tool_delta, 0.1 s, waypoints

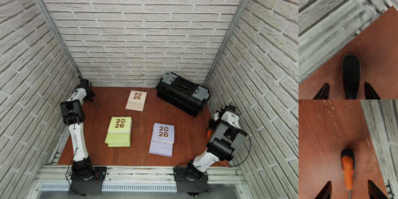R 450 802 390, 6 99 16, 93 1 -36, 55. L -527 844 705, -31 86 40, 66 -11 75, 51. Camera 876, 1 77 63, 100 -1 0

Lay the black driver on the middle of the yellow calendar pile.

R500500499501499500501 L494504515498502500487
